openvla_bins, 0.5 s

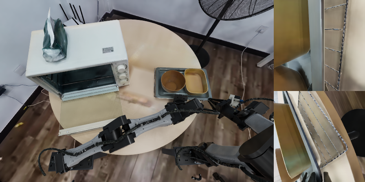R 407 53 700, -40 -47 79, 27 76 59, 11. L 248 33 731, 30 -42 86, -1 90 44, 10. Camera 722, 1 -40 -91

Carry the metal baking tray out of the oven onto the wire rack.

130 133 145 124 128 130 18 131 131 146 125 128 130 0
